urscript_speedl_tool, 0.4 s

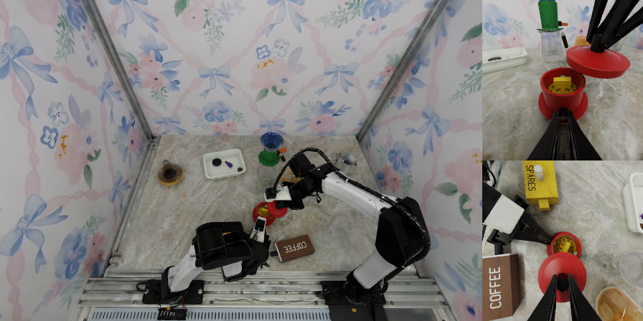R 151 763 397, -50 87 -1, -16 -8 98, 18. L 87 850 353, 30 22 93, 95 0 -31, 13. Camera 879, 1 78 63, 100 -1 0

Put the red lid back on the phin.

speedl(in_tool([0.022, -0.006, 0.037, 0.00, 0.04, -0.09]), a=5) # right
rq_move(255) # right
speedl(in_tool([0.000, 0.000, 0.000, 0.00, 0.00, 0.00]), a=5) # left
rq_move(255) # left
